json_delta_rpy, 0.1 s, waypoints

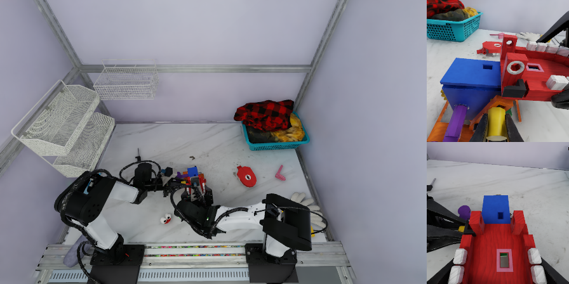R 229 -2 124, 88 17 -45, 20 -98 1, 80. L 275 64 90, 17 -95 -26, -98 -20 6, 17. Camera -105 -70 883, 62 -1 -79, -1 -100 1

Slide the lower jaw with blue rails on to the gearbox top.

{"right": {"position": {"x": 8.1, "y": 3.7, "z": -1.5}, "rotation": {"roll": -0.8, "pitch": 0.8, "yaw": 0.4}, "grip": 0.42}, "left": {"position": {"x": -5.8, "y": -1.6, "z": -0.8}, "rotation": {"roll": -0.4, "pitch": 0.5, "yaw": -1.6}, "grip": 0.00}}
